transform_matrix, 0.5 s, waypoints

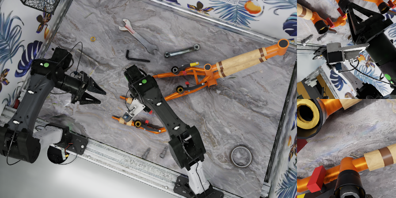R 259 31 80, 1 0 -100, 38 93 1, 32. L 191 181 221, 6 -86 -50, 78 -27 56, 39. Camera 15 -73 1181, 23 8 -97, 35 -94 0
right matrix: -0.926 0.377 0.012 0.259 0.377 0.926 0.001 0.031 -0.011 0.006 -1.000 0.080; gripper: 0.032
left matrix: 0.620 0.783 0.060 0.191 0.426 -0.271 -0.863 0.181 -0.659 0.560 -0.502 0.221; gripper: 0.039

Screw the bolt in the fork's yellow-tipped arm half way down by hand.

right matrix: -0.926 0.378 0.007 0.257 0.378 0.926 -0.002 0.031 -0.007 0.001 -1.000 0.077; gripper: 0.027
left matrix: 0.617 0.785 0.054 0.190 0.427 -0.276 -0.861 0.181 -0.661 0.554 -0.506 0.220; gripper: 0.040
